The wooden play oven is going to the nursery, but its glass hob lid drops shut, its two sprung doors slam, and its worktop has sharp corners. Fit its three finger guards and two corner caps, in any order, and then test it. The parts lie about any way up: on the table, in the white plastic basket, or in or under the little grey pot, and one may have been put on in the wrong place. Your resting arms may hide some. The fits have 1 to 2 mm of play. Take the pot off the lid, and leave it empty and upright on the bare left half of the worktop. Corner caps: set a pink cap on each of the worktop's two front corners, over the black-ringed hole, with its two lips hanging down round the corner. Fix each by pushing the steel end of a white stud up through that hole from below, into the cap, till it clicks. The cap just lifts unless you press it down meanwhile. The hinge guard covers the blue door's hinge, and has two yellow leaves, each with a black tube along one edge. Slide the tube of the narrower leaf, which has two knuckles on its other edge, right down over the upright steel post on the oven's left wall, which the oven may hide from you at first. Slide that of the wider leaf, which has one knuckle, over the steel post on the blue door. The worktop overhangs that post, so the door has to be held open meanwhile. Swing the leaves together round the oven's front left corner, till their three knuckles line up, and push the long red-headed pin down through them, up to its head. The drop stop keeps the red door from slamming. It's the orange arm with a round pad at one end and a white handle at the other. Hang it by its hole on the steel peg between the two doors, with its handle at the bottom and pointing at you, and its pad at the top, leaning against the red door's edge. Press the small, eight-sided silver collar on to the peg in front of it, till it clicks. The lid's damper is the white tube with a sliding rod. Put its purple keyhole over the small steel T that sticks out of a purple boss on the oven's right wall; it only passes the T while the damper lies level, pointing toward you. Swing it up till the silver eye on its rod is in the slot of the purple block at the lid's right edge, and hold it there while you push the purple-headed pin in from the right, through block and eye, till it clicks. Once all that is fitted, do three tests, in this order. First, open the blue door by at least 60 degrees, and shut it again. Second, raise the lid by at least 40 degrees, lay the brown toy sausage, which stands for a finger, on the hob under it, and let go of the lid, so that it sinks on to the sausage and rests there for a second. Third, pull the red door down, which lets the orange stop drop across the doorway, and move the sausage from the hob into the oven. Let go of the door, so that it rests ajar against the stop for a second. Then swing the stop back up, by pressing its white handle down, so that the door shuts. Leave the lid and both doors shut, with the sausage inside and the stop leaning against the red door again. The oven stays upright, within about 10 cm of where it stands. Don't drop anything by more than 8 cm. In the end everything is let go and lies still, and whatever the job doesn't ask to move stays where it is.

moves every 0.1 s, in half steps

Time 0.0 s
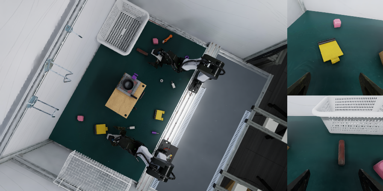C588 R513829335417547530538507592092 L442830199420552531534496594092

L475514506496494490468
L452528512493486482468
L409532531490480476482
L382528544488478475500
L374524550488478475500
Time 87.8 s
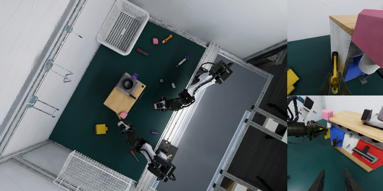C588 R513805245408536485484499599036 L459815227441526576579500561014

L500504500
L500504500
L499504499
L499504499
hold
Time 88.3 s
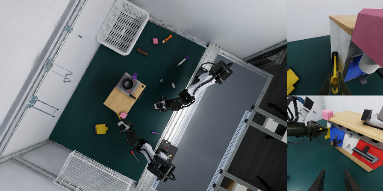C588 R513805245408536485484499599036 L459816227441525577579501561014

hold
hold
hold
L500502500499500499514
L500502500499498499512
L500502500499498499510
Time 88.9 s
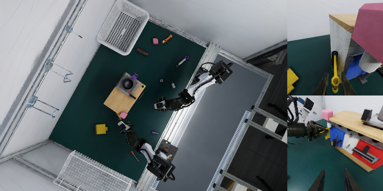C588 R513805245408536485484499599036 L459816227441526577579500561026

hold
L497496497
L496494499
L518496478499500499500
L540500458497504494500
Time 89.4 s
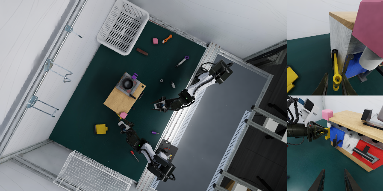C588 R513805245408536485484499599036 L460817225442528576579500561026

L550482440500502500500
L544460434504500507500
L528470457504500507500
L518488481
L510510498499504496500
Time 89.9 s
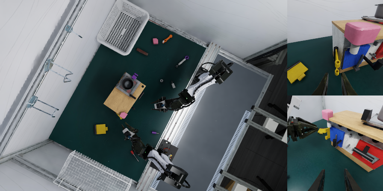C588 R513805245408536485484499599036 L466811217439523576578502562026

L507514498497504494500
L506508500
L504506499
hold
hold
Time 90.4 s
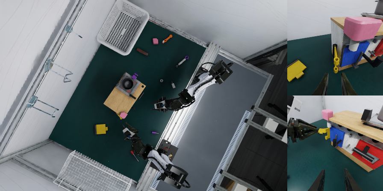C588 R513805245408536485484499599036 L467812216441525577579501561026

hold
hold
hold
hold
L483522480495490485540
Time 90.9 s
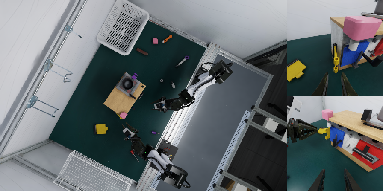C588 R513805245408536485484499599036 L467813216441525577579500561026

L464546462488480466540
L434560439484466451540
L411556431484456445527
L397552423483448442519
L397554417483442442506
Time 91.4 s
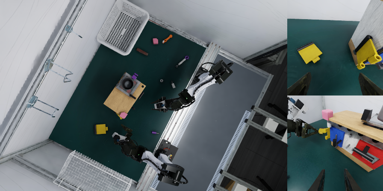C588 R513805245408536485484499599036 L452822204435549558561488578091

L403554425479438444500
L411554434478434445500
L424554455474434450500
L434554464471430452500
L447554488468432455500
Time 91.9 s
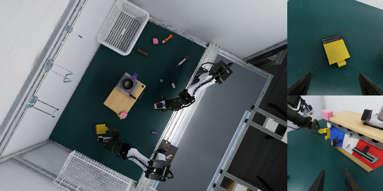C588 R513805245408536485484499599036 L435830195437572529528486595091

L458550506467436457500
L461542515470444465500
L466534515473452471500
L472522512481466482500
L475512515487478490500
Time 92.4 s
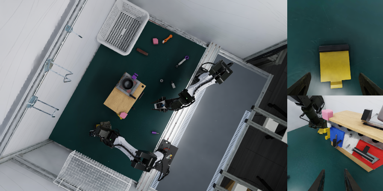C588 R513805245408536485484499599036 L424837202450586502500497600091

L489506506490486496500
L493504502491490497500
L499502499493492499500
L497502500494492500500
L496502501494494500500
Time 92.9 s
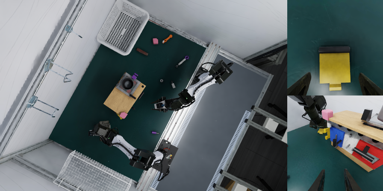C588 R513805245408536485484499599036 L423837202451587499496499600091

L496502501494494500500
L497502503496496501500
hold
hold
hold
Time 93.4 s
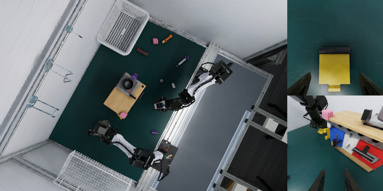C588 R513805245408536485484499599036 L422837202451587496494501600091

hold
hold
hold
L482522502503500503500
L465544505504500507500
L470542502504500504500
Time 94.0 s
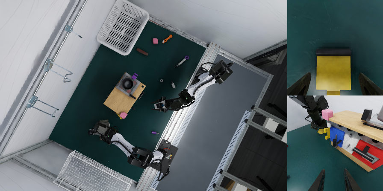C588 R513805245408536485484499599036 L421842203451587495494502600091

L483526500503500503500
L490500496
L494502494
L494502494
L494502494
L494502494
L494502494
L496502496
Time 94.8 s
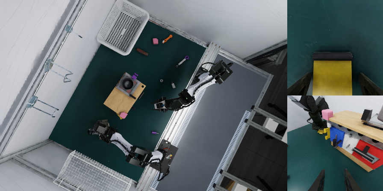C588 R513805245408536485484499599036 L419843203449586496493501600091

hold
L501504501501502499460
L504504501501502499460
L504504499500502497460
L504504499499502499460
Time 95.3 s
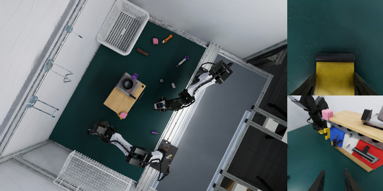C588 R513805245408536485484499599036 L419843203449586497494500600070

L504504499499502499460
L504504499499502499460
L504480499
L506456500
L506456497
